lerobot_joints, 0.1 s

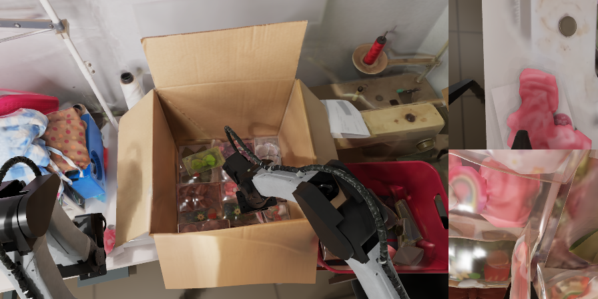R joints 40 142 87 -36 5 26, 329 -59 71, 5 -8 -100, 23 -97 9, 10. L joints 10 125 17 32 -22 -91, 190 408 56, 14 40 -90, 95 19 24, 0. Camera 57 29 965, 46 1 -89, 0 -100 -1
{"right_j1.pos": 39.5, "right_j2.pos": 141.9, "right_j3.pos": 86.6, "right_j4.pos": -35.6, "right_j5.pos": 5.3, "right_j6.pos": 26.0, "right_grip.pos": 10, "left_j1.pos": 10.4, "left_j2.pos": 125.4, "left_j3.pos": 16.7, "left_j4.pos": 32.0, "left_j5.pos": -21.7, "left_j6.pos": -91.0, "left_grip.pos": 0}

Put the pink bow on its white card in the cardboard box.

{"right_j1.pos": 39.5, "right_j2.pos": 139.9, "right_j3.pos": 86.4, "right_j4.pos": -37.2, "right_j5.pos": 5.3, "right_j6.pos": 26.0, "right_grip.pos": 0, "left_j1.pos": 10.4, "left_j2.pos": 125.4, "left_j3.pos": 16.8, "left_j4.pos": 31.7, "left_j5.pos": -21.7, "left_j6.pos": -91.0, "left_grip.pos": 0}
